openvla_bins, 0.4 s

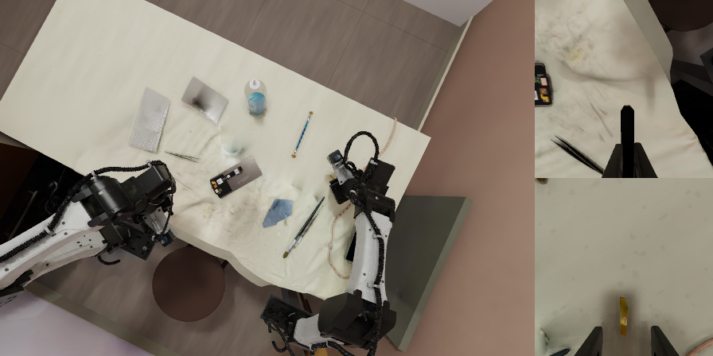R 221 3 822, -16 -27 95, 87 -49 1, 36. L -289 78 730, 5 18 98, -87 49 -4, 9. Camera 865, 0 -5 -100

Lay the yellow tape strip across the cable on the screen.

128 130 135 124 127 128 99 128 128 128 128 128 128 0
